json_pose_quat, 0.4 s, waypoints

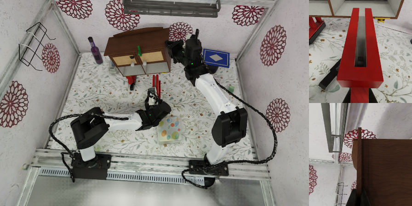R 506 -56 350, 79 59 -17, -1 -26 -96, 6. L 331 -20 122, 91 -7 -42, 4 -97 24, 14. Camera -122 -21 935, 46 1 -89, 5 -100 1
{"right": {"position": [0.506, -0.056, 0.350], "rotation": [0.542, -0.715, 0.272, -0.348], "gripper": 0.006}, "left": {"position": [0.331, -0.020, 0.122], "rotation": [0.091, 0.837, 0.080, 0.533], "gripper": 0.014}}

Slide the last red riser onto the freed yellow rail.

{"right": {"rotation": [0.542, -0.715, 0.272, -0.347], "gripper": 0.000}, "left": {"position": [0.346, -0.069, 0.100], "rotation": [0.117, 0.835, 0.060, 0.534], "gripper": 0.000}}
